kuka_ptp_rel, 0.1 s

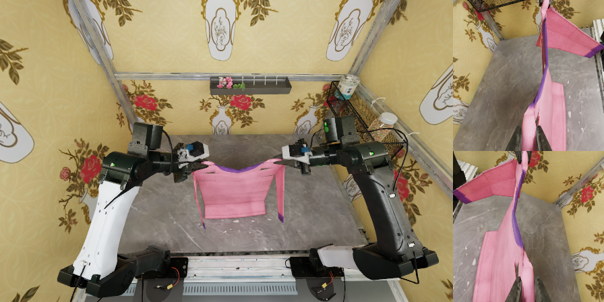R joints 14 77 105 -75 -52 -70, 231 -113 410, 22 86 -45, 90 1 44, 12. L joints -16 72 103 -74 44 53, 220 120 409, 32 -80 -50, -94 -19 -30, 12. Camera -122 50 877, 64 0 -77, -1 -100 0

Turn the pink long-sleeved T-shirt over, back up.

R: PTP_REL {A1 -0.01, A2 1.13, A3 1.28, A4 -1.62, A5 -0.16, A6 -0.05}
R: GRIP(0.0)
L: PTP_REL {A1 0.15, A2 0.10, A3 -0.30, A4 0.36, A5 0.08, A6 0.06}
L: GRIP(0.0)
